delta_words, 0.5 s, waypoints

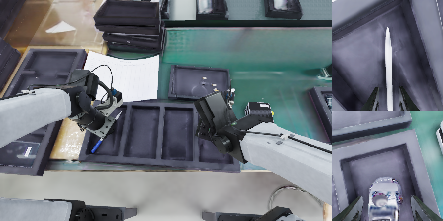R 151 534 217, 15 87 46, 95 -1 -30, 70. L -207 552 225, 7 99 12, 88 0 -47, 29. Camera 572, -1 88 47, 100 2 0

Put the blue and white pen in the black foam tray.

R up 3 tipaway 0 open 1 L up 6 away 4 tipaway 1 open 1
